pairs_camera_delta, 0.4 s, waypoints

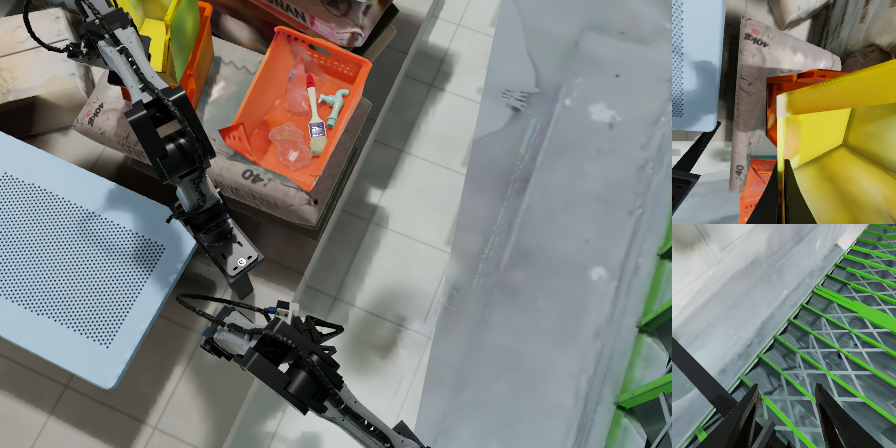R -4 228 1354, 87 -6 48, 25 -80 -55, 55. L -386 -300 1359, -6 3 100, 16 -99 3, 4. Camera 1429, 0 -36 -93

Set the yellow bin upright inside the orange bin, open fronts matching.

R: grip=+1 | L: position x=-2 y=+6 z=+47 rotation rx=+8.2 ry=-4.2 rz=+1.2 grip=-4
